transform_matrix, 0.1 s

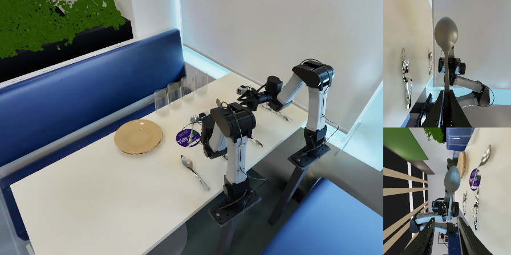R 341 -69 159, 23 97 0, 0 0 -100, 41. L 299 27 150, 31 -95 -2, 5 0 100, 12. Camera -283 630 901, 59 -40 -71, -56 -83 0
right matrix: 0.973 0.001 0.232 0.341 -0.232 -0.004 0.973 -0.069 0.002 -1.000 -0.004 0.159; gripper: 0.041
left matrix: 0.950 0.046 0.308 0.299 0.308 -0.002 -0.951 0.027 -0.043 0.999 -0.016 0.150; gripper: 0.012

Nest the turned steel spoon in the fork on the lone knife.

right matrix: 0.973 -0.008 0.232 0.339 -0.232 -0.005 0.973 -0.065 -0.006 -1.000 -0.007 0.158; gripper: 0.040
left matrix: 0.948 0.016 0.316 0.304 0.316 0.000 -0.949 0.024 -0.016 1.000 -0.006 0.157; gripper: 0.000
